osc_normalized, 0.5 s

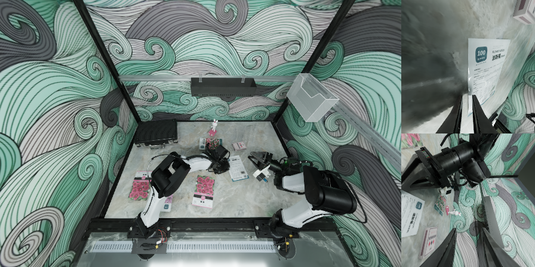R 315 -221 166, 51 86 2, 0 -2 100, 39. L 304 -105 17, 11 -57 -81, 18 -79 58, 15. Camera -55 60 795, 64 0 -77, 0 -100 0

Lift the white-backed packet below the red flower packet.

[0.000, 0.000, 0.000, 0.000, 0.000, 0.000, 0.13, 0.000, -0.004, 0.006, 0.000, 0.000, 0.000, 0.66]
